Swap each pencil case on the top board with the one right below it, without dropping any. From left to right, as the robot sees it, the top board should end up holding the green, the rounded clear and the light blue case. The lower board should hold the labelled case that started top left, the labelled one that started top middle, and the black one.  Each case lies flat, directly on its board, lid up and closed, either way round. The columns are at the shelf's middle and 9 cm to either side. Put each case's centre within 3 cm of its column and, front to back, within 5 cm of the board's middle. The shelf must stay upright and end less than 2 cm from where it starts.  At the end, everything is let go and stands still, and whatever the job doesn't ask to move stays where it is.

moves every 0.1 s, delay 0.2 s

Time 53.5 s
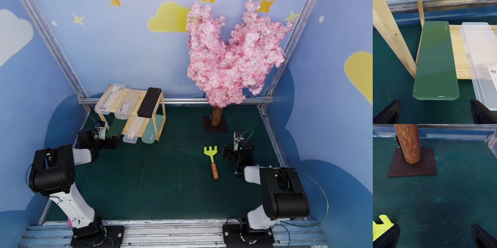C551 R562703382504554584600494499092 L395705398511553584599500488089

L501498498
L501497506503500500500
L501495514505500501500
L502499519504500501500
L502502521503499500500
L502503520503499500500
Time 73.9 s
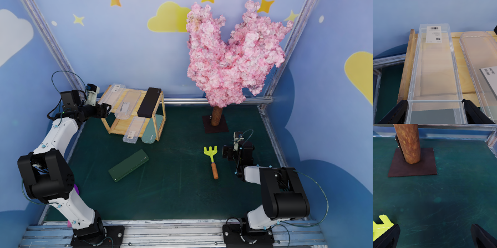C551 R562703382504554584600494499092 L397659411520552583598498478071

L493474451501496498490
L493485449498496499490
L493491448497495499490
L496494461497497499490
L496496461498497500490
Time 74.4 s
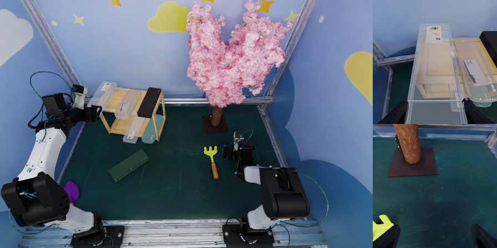C551 R562703382504554584600494499092 L395647395516548586599498483071

L495498458499497500490
L493502449498496501490
L496497461499497501490
L497497462500497501490
L497503461500497501490
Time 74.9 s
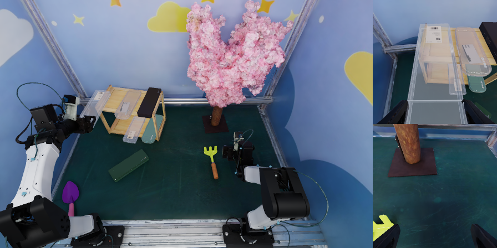C551 R562703382504554584600494499092 L392647378510550586599498489071

L495510452498495500490
L496514452498495501490
L498517455497496501490
L499524458496497501490
L500534467493499501490
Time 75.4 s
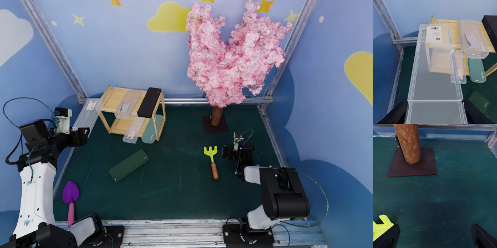C551 R562703382504554584600494499092 L390649365505549587600498495071

L503540474491501501490
L505542480491502501490
L510540492493506501490
L515536503496509502490
L519532513498513503490
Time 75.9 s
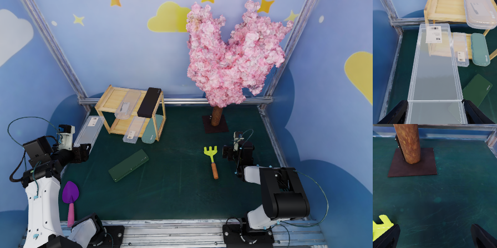C551 R562703382504554584600494499092 L391666354505559581600497496071

L515519513501510503490
L515513519503509501490
L517508525506509500490
L521511533506511499490
L518509538507509498490
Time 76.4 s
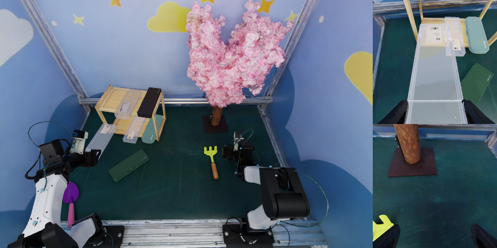C551 R562703382504554584600494499092 L397677360515562577599498483071

L513500542510506497490
L510492546512504497490
L506486537512502498490
L504485539512501497490
L502484543513500497490
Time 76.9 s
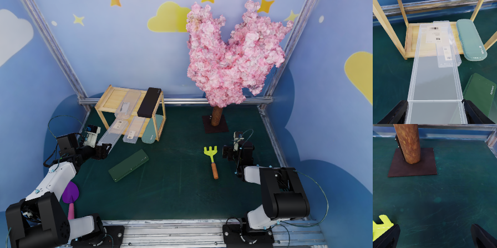C551 R562703382504554584600494499092 L402685373524559577596495474071

L503488550514500496490
L503487537511500497490
L500489537511498498490
L497489540512496499490
L495495548512494500490
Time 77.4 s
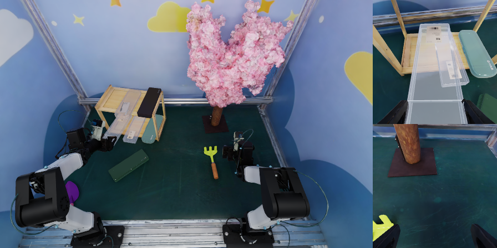C551 R562703382504554584600494499092 L403688386527552581596493473071

L494495536509494500490
L490499532507493502490
L487503531507493503490
L486511535506493504490
L490509525504494503490
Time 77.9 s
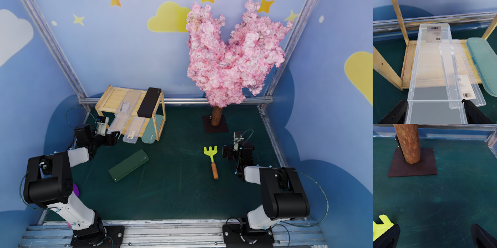C551 R562703382504554584600494499092 L403693398524547585597494476071

L491508520502495504490
L492503517503495505490
L492505519503496506490
L493507515501496506490
L495507511500497505490
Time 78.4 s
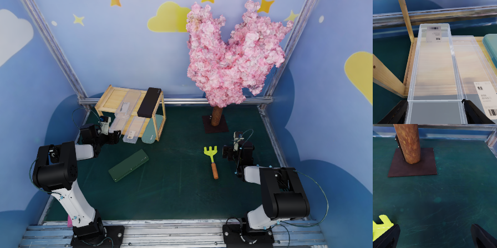C551 R562703382504554584600494499092 L400702405519549585598497480071

L496503509500498504490
L496501508501498504490
L496501508500498503490
L497502507500498503490
L497500507500498503490
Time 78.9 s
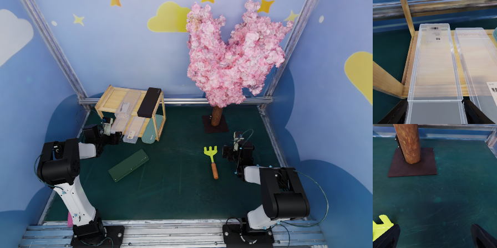C551 R562703382504554584600494499092 L399708407517552584598498481071

L498499503500499502490
L498498500499499500490
L497498500
L497498500
L499498500
L499498500
L499498500
L499498500
L500498500
L499498500
L499498500
L499498500
L499498500
L498498500
L498498500
L499498500
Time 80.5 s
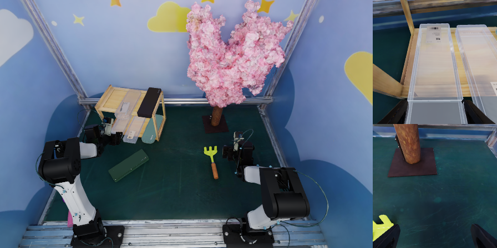C551 R562703382504554584600494499092 L399709407516553584598499482071

hold
hold
L499498500500499500514
L499498500500499500514
L499498500500499500512
L499498500
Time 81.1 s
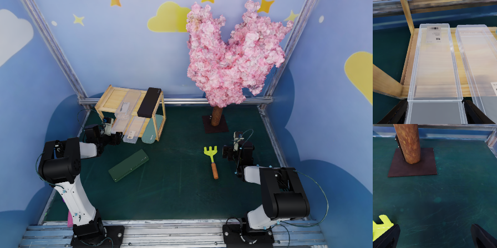C551 R562703382504554584600494499092 L399709408516553583598499482077

L499498500
L498498500
L497497491498500500500
L497495483497501500500
L497490475497502500500
L496489469496502500500
L498491461494505501500
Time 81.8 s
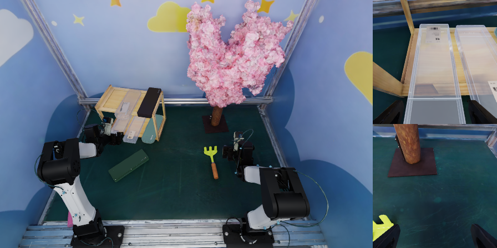C551 R562703382504554584600494499092 L400707406516553583598498482083

L502495454491508501500
L504501461492508501500
L509507459490512501500
L515512455489515502500
L516513453488516502500
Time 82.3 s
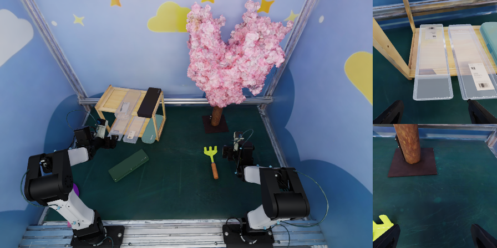C551 R562703382504554584600494499092 L398699395519556581598499478083

L519511450489519502500
L520510449490521502500
L519513451490519501500
L521513448490520501500
L523512447491521501500
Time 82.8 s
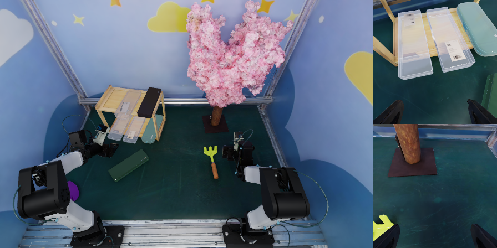C551 R562703382504554584600494499092 L403699381530564571592501461083

L522511449492520500500
L522511448493521500500
L522512446493522500500
L521512448493520499500
L518515451493518499500
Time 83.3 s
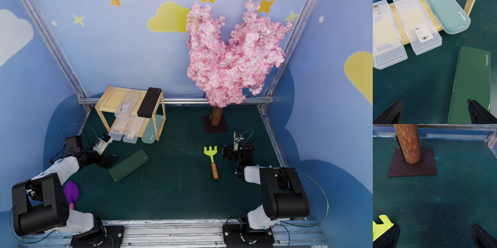C551 R562703382504554584600494499092 L409699367541569560581502442083

L514517456494516498500
L511518460494514498500
L510516466495511497500
L508514475497508497500
L506514481497506497500
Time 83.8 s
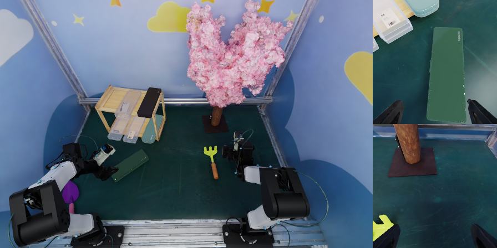C551 R562703382504554584600494499092 L412703353548574548569501428083

L504513486498504497500
L503514488497504497500
L503516488497503496500
L503516489497503496500
L505511490497502496500
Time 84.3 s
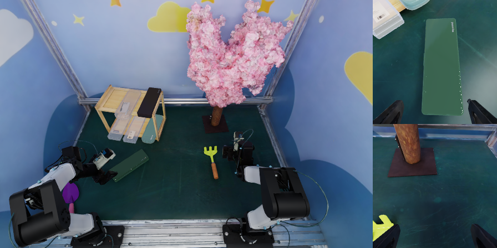C551 R562703382504554584600494499092 L411705351548574546567503426083

L506505491496501496500
L507504491496501496500
L507504491496501496500
L507505491496501496500
L507505491496501496500
L506505491496501496500
L507504491496501496500
L507504491496501496500
L507504491496501496500
L507505491496501496500
L506505491496501496500
L506504492497501496500
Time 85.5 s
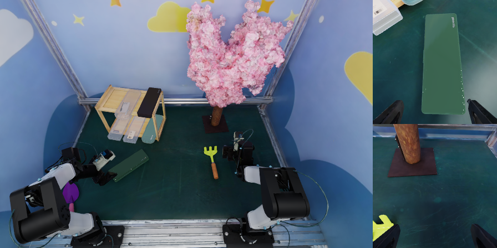C551 R562703382504554584600494499092 L410707351548575546566503425083

L506504492497501496500
L506504493497501497500
L506504493497501497500
L506504493497501497500
L505504493497501496500
L505504493497501496500
L505504493498501497500
L505503494498501497500
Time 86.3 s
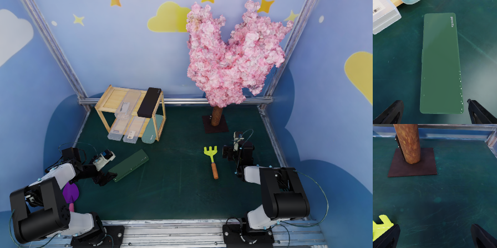C551 R562703382504554584600494499092 L410707350549575545566502425083

L505503494498501497500
L505503494498501497500
L505503494498501497500
L505503495498501497500
L505503495498501497500
L504503496
L503503497
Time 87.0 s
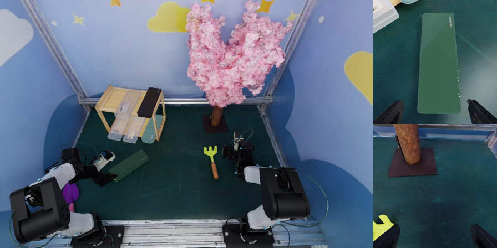C551 R562703382504554584600494499092 L411707350550575544566501425083

L503503497
L503503497
L502503497
L502503497
L502503497
L502503497
L502503497
L502503498
L502503498
L501503498
L501502498
L501502498
L501502498
L501502498
L502508500500500500508
L502514502500500500508
L502518504500499501505
L501518507
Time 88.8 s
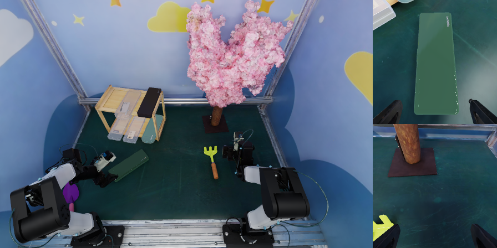C551 R562703382504554584600494499092 L412708349551575543566499425089

L501516508502499502500
L500514509502498502500
L499510508502498502500
L498509508502498502500
L498509507501499502500
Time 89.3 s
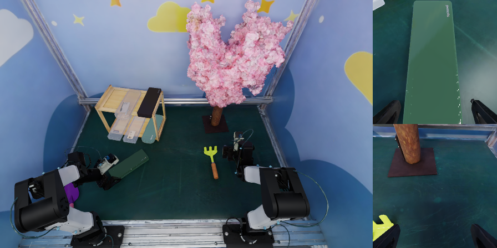C551 R562703382504554584600494499092 L413715349552574543566498425091

L499509506
L500508505
L500507504
L500504502
L499500501500499501500
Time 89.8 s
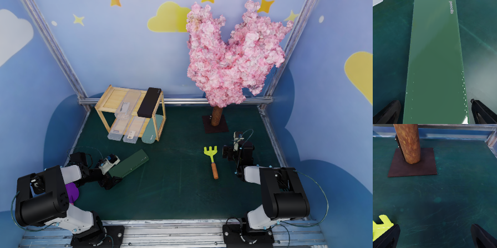C551 R562703382504554584600494499092 L414717350552574543566498425091

L499499502
L499499502
L499499502
L499499502
L499499502
L499499502
L498499502
L498499502
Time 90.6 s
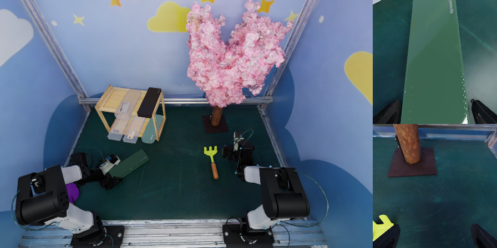C551 R562703382504554584600494499092 L414718350552574543566498425091

L498499502
L498499502
L498499502
L498499502
L498499502
L498499502
L499499502
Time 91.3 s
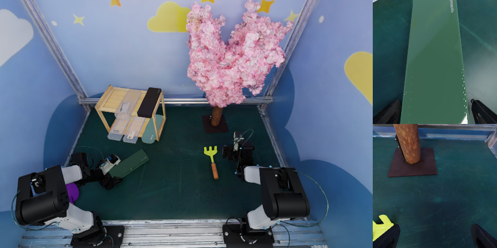C551 R562703382504554584600494499092 L414718350551574543566498425091

L499499501
L499499501501500500460
L499499501501500500460
L499499501501500500460
L499499501501500500460
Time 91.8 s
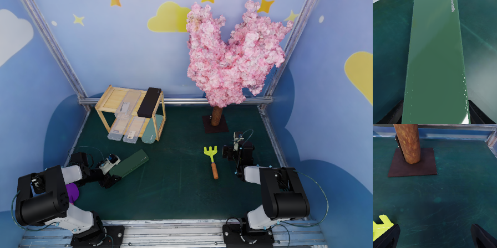C551 R562703382504554584600494499092 L414718350551574543566498425069

L499499501501500500460
L500499501501500500460
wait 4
L499488500501501499490
L499477499502502499490
L500464496501503498490
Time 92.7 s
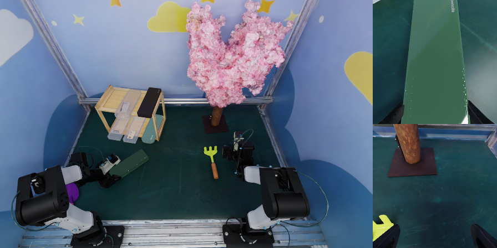C551 R562703382504554584600494499092 L414718350551575544566499425069

L499455494501503498490
L504444493498502496490
L512437491495502494490
L516432493495502494490
L518432494495501493490
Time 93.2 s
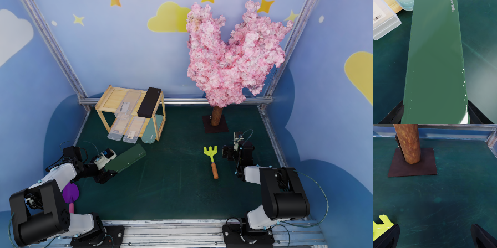C551 R562703382504554584600494499092 L412702351549574546566503425069

L520433494495500492490
L519433495496500491490
L518433498497499491490
L516433502499498491490
L509439511498493492490
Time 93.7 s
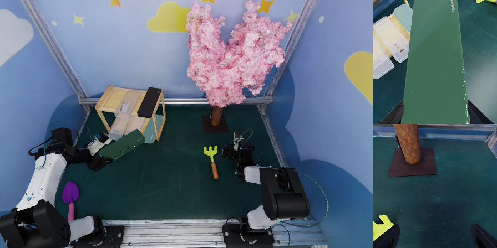C551 R562703382504554584600494499092 L415674353550572547565504424069

L501444521497489493490
L494461531495486494490
L489476536494484495490
L487485538493483497490
L489490530495486498490
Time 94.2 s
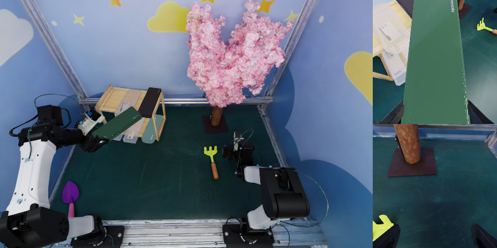C551 R562703382504554584600494499092 L416650361548568555573504431069

L487490534497486499490
L485493537498485500490
L482492547499483501490
L485494541500486501490
L484494542502485501490
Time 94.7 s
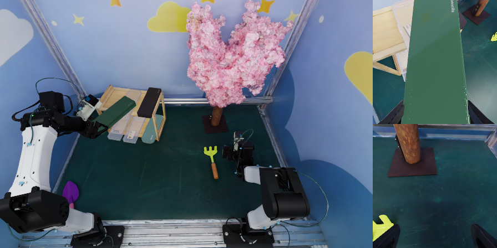C551 R562703382504554584600494499092 L411647373539572557584498445069

L483494545503485501490
L482492552505484501490
L484493546505486501490
L484496546505486501490
L484496548506485501490
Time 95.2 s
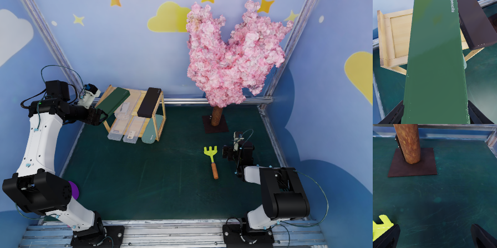C551 R562703382504554584600494499092 L406647388527573562593498462069

L483495554507484501490
L486496543506487501490
L488503542506489501490
L490508543506490501490
L491511548506490501490
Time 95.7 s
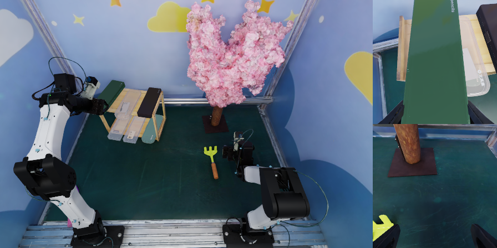C551 R562703382504554584600494499092 L401649401517573566597498476069

L494519543504492502490
L496521534503494502490
L497519526502496502490
L497517522502497502490
L498520518
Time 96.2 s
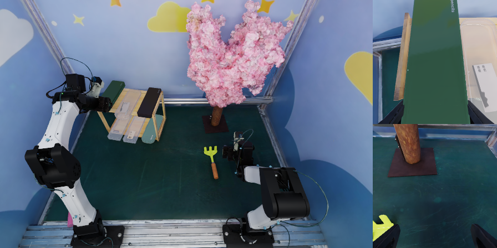C551 R562703382504554584600494499092 L401657411513574566599498483069

L498521515500499501490
L499519514500499501490
L499514514500499501490
L499512513
L498506510
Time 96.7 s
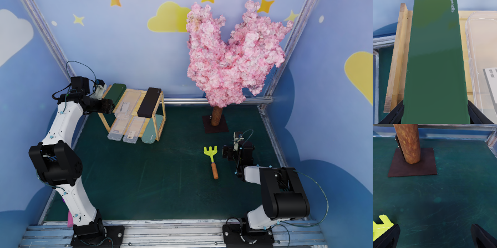C551 R562703382504554584600494499092 L401663413512575565599498484069

L498500508502501501490
L498500508
L497500508
L498500508
L499500508
L500500508
L499500508
L499500508
L499500508
L499500508
L499500508
L499500508
L500500508
L499500508
L499500507
L499499506
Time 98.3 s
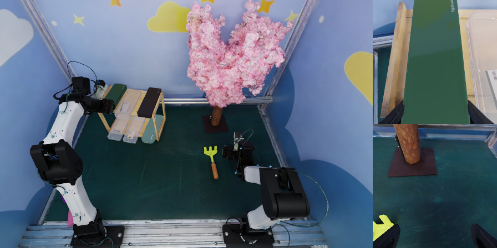C551 R562703382504554584600494499092 L401664414512576564599498484069

L500499505
L500499505
L500499505
L500499505
L500500505
L500499505
L499499505
L499499505
L500499505
L500500505502500501514
L500499505502500501514
L499499505502500501513
L498501503
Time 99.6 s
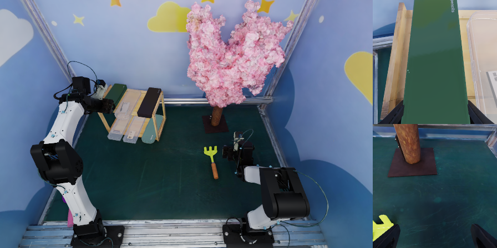C551 R562703382504554584600494499092 L401664414512575565599498484075

L498502502
L499502502
L499498495500500500500
L498495488499501499500
L498489483500501499500
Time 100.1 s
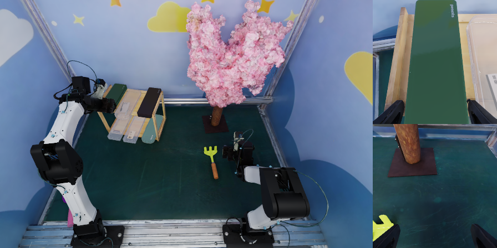C551 R562703382504554584600494499092 L401663415512574566599499484082

L499483478501501499500
L500472468505501499500
L501464462508500499500
L508471458508500499500
L515479460508501499500
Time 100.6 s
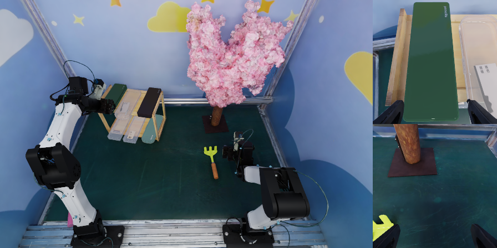C551 R562703382504554584600494499092 L402658407514573567598497483082

L519491461505501499500
L516498473503500499500
L518505476
L518512476503498500500
L519519472503497501500
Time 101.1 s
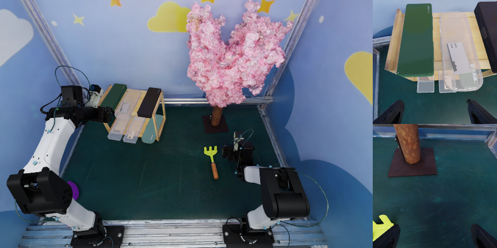C551 R562703382504554584600494499092 L407653394516568571598498481082

L521521478504497501500
L520521487506496501500
L521525493506496500500
L512517497506496500500
L512516501507496500500
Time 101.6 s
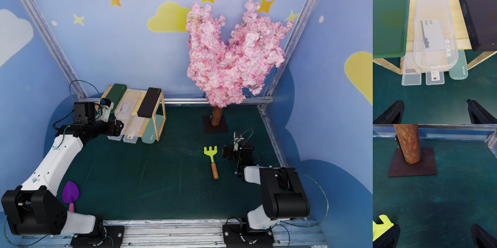C551 R562703382504554584600494499092 L419663383518568571598498478082

L514516503508496501500
L519523502508496501500
L515517502507497500500
L513517505507496500500
L514518508508496500500
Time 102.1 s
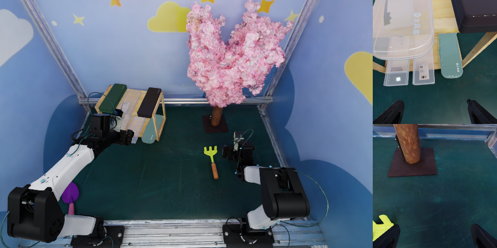C551 R562703382504554584600494499092 L428675381518567572597499476082

L518528507507496501500
L515528505505497501500
L512530508504495500500
L511529511505495500500
L513535512505495499500
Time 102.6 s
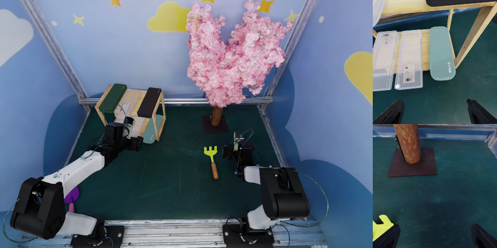C551 R562703382504554584600494499092 L437685382519563575597501475082

L510529508504496500500
L506526510504495499500
L504519514506494498500
L503520514505495498500
L502520509503495499500
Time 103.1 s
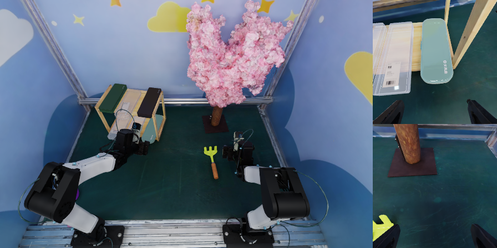C551 R562703382504554584600494499092 L443697386519561577597501476082

L500513510503496499500
L500507512504496499500
L499505512504496499500
L499502512504496500500
L499499513504496499500
